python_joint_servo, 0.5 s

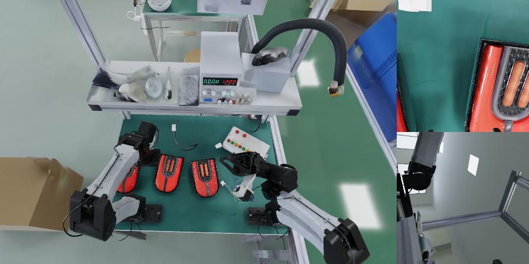R joints 32 45 11 72 -47 -68, 118 -58 346, 6 91 42, -16 -40 90, 44. L joints -13 67 49 -65 0 -13, 194 233 114, 13 -3 -99, -1 -100 3, 45. Camera -147 31 971, 50 1 -86, 2 -100 1
right.servo_j([0.561, 0.786, 0.190, 1.255, -0.825, -1.192])
right.gripper.move(0.044)
left.servo_j([-0.232, 1.161, 0.854, -1.131, 0.008, -0.228])
left.gripper.move(0.045)

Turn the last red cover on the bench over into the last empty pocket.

right.gripper.move(0.045)
left.servo_j([0.046, 1.064, 0.986, -1.372, 0.008, -0.235])
